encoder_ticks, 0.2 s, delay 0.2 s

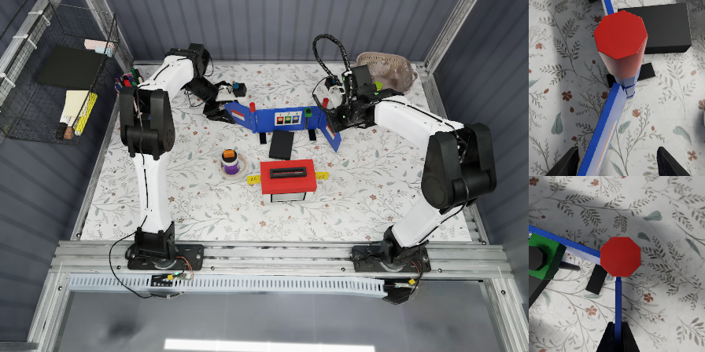R joints 18 95 67 -31 -3 -7, 389 -167 108, 48 23 -85, 43 -90 0, 4. L joints -8 128 110 -66 38 92, 437 137 88, -1 -61 -79, -98 16 -11, 60. Camera -196 23 840, 47 2 -88, 1 -100 -1
2257,3124,2807,1698,2013,1973,4,1953,3510,3298,1299,2480,3090,60

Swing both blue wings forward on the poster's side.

2257,3124,2807,1698,2013,1974,0,1961,3355,3098,1423,2472,2865,60
